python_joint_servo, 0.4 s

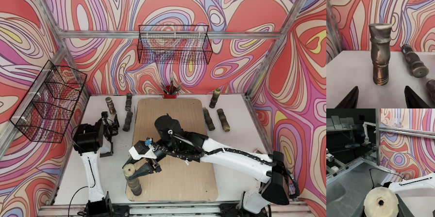R joints 63 96 85 -9 -59 -18, 74 162 350, -54 82 -17, 84 55 1, 37. L joints 8 135 48 83 5 0, 516 368 53, 99 7 -8, 7 -100 0, 65. Camera -112 61 894, 63 -2 -78, -2 -100 1
right.servo_j([1.104, 1.668, 1.483, -0.162, -1.022, -0.319])
right.gripper.move(0.037)
left.servo_j([0.148, 2.359, 0.843, 1.450, 0.087, 0.005])
left.gripper.move(0.065)

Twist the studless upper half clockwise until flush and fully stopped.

right.servo_j([1.122, 1.625, 1.410, -0.082, -0.932, -0.255])
right.gripper.move(0.033)
left.gripper.move(0.066)
